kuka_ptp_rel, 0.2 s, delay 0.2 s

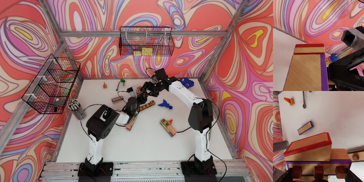R joints 25 123 112 -44 -28 40, 458 -4 167, 25 64 -73, -1 -75 -66, 77. L joints -35 116 54 57 -7 -47, 459 11 149, 88 -47 -9, -26 -64 72, 55. Camera -116 69 891, 63 -1 -78, -1 -100 0

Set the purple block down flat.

R: PTP_REL {A1 -0.17, A2 -0.67, A3 -0.48, A4 -0.08, A5 0.10, A6 -0.15}
R: GRIP(35.8)
L: PTP_REL {A1 -0.80, A2 -7.80, A3 -3.21, A4 -11.25, A5 -0.34, A6 -1.65}
L: GRIP(55.8)
